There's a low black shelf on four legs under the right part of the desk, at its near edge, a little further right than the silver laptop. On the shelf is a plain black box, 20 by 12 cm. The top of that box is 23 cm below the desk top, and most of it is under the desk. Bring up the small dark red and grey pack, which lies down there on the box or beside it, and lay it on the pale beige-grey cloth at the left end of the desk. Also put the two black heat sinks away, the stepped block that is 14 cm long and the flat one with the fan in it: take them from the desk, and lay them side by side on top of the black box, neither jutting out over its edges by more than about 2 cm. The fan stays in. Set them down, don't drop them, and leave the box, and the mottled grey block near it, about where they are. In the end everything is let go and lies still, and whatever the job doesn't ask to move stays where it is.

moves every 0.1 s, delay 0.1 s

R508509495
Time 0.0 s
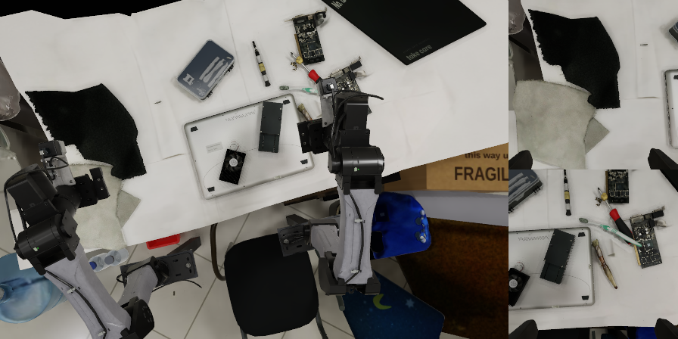C586 R541736292491590543598500521092 L404735260486588546597503524092

R516518490
R523524486502500501500
R524520485507498501500
R522517487509496501500
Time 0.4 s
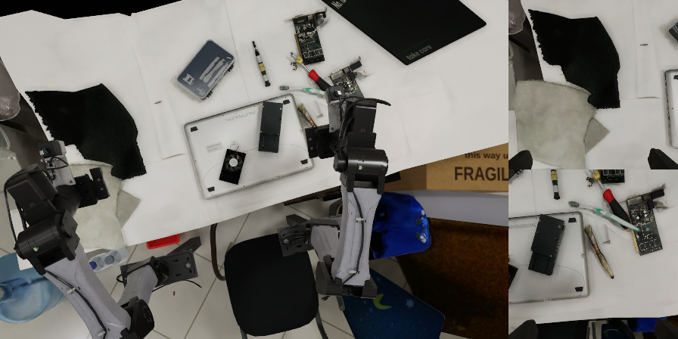C586 R546744289493592538598500517092 L404735260486588546597503524092

R520517489510495501500
R520519491509494502500
R520520491509494501500
R519520491509493501500
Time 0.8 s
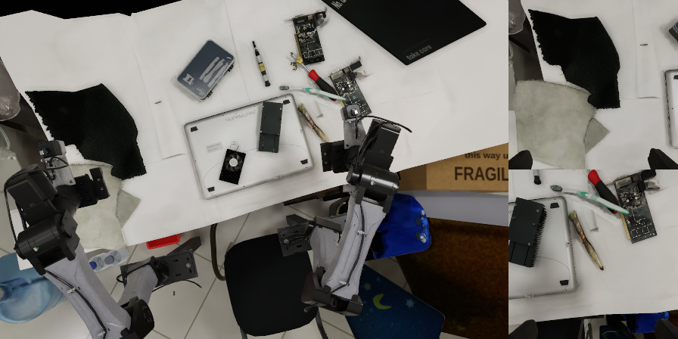C586 R555753282493591540599501514092 L404735260486588546597503524092

R518520491510493501500
R518520490510493500500
R518520490509493500500
R518520491509492500500
